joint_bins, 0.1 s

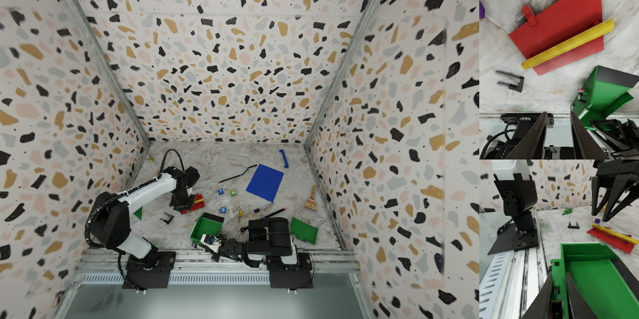R joints 86 111 18 78 11 3, 61 84 49, 27 93 -26, 96 -28 0, 18. L joints -31 90 65 -73 4 -29, 194 176 91, -17 1 -99, -1 -100 -1, 34. Camera -133 -52 872, 64 -3 -76, 0 -100 4

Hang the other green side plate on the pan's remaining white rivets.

128 128 128 128 128 128 0 136 126 126 132 126 129 95
